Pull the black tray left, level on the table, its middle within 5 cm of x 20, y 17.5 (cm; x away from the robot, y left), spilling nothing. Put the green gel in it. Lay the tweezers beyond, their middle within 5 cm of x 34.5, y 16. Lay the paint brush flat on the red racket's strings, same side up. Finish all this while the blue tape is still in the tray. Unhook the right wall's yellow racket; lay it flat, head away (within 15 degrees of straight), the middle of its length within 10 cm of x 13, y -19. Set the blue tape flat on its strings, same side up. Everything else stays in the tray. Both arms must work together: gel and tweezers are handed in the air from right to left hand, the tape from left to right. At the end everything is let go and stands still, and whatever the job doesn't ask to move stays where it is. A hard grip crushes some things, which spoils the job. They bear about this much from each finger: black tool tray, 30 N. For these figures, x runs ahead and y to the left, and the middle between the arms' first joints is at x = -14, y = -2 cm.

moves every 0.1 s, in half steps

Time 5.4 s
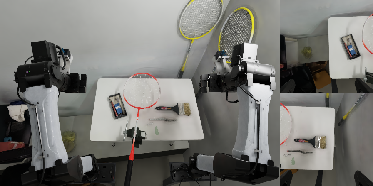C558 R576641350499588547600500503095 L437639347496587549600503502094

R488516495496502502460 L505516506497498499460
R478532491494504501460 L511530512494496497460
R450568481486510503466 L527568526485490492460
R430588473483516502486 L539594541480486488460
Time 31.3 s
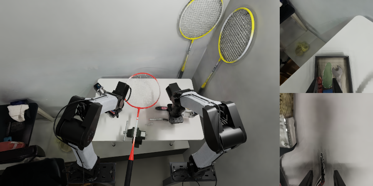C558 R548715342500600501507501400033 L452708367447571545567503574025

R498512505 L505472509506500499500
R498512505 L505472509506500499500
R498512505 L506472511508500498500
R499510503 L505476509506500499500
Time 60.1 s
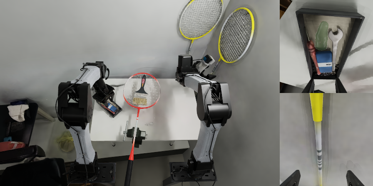C558 R602675397594517528529498404069 L463706361519597484562501579034

R511504517502494504488
R512504514502494504488
R509506513502494504488
R507506514502494504488
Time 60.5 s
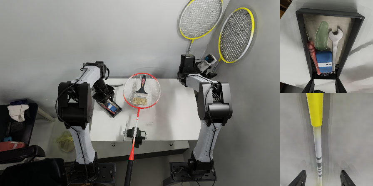C558 R604675398594517528529498404051 L463706361519597484562501579034

R507506514501494502488
R504506512501494502488
R501504511501494502488
R497504508502494504488
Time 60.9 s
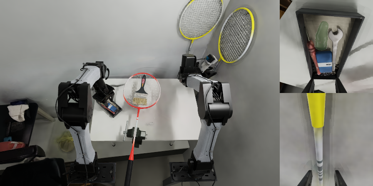C558 R605675399594517529530498405033 L463706361519597484562501579034

R497504508502496504493
R497504508
R497504506
R497502506
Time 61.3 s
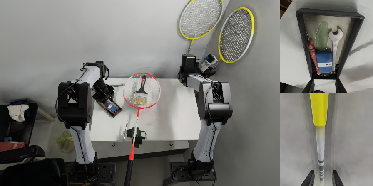C558 R605676399594518530531498405029 L463706361519597484562501579034

R498500505
hold
hold
hold
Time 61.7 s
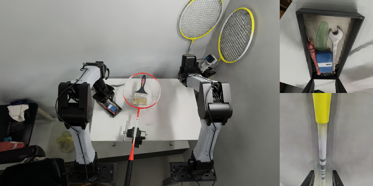C558 R605676399593518531531498405029 L463706361519597484562501579034

hold
R500496500
R501496502
R501496502
R501496502
R500496500
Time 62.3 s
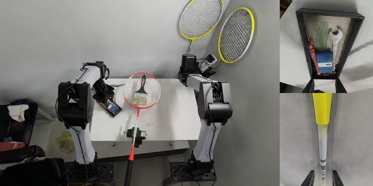C558 R605676400593518531531499405029 L463706361519597484562501579034

hold
hold
R500498500500500500471
R500498500500500500471
R500498500500500500489
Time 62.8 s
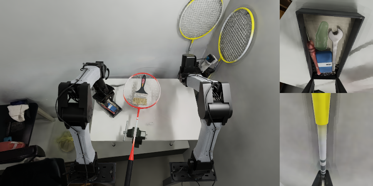C558 R605676400593518531531499405006 L463706361519597484562501579034

R500498500499500498495
R500498500499500498495
R500500500499500498495
R500498500
R500496500
R500494500502500499495
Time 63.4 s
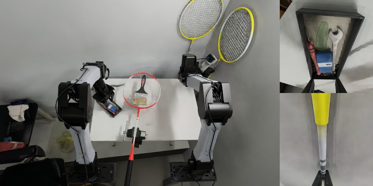C558 R605676400593518531532499405006 L463706361519597484562501579034

R500490500
R500488500
R500488500503500501495
R499488498
R500488500
R500488500
R500488500
R499488498
R499490498
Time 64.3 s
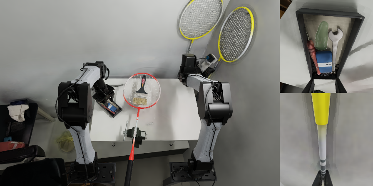C558 R605675400593518531532499405006 L463706361519597484562501579034

R499490498
R499490498
R499490498
R500490500
R500490500
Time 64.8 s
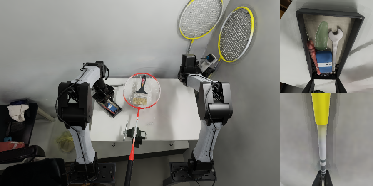C558 R605675400593519531532498405006 L463706361519597484562501579034

R500490500
R500492500
R500492500
R500496500
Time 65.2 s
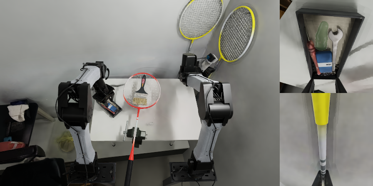C558 R605674400593519531532499405006 L463706361519597484562501579034

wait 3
R498500501 L500504500
R496500500504502500495 L500508500500498500500
R488500499 L500518500498494501500
R486500498 L500526500498492501500
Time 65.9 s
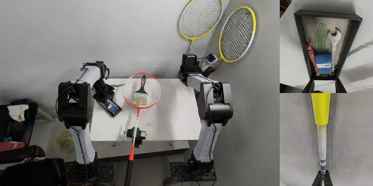C558 R605674400593519531531501405006 L463706362520597485562500579034

R480500497 L501534497498492501500
R473500496 L499536494498492501500
R475500495 L499530494498494501500
R478502491494502497495 L500528496498494501500
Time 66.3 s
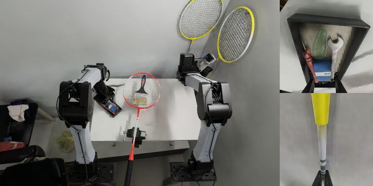C558 R602674400593519532532503405006 L463710362520597486560500580034

R481502490494504497495 L500526496
R479502490495504494495 L500528491
R482502491495504496495 L499522489496496500500
R482502491495504491495 L499520489
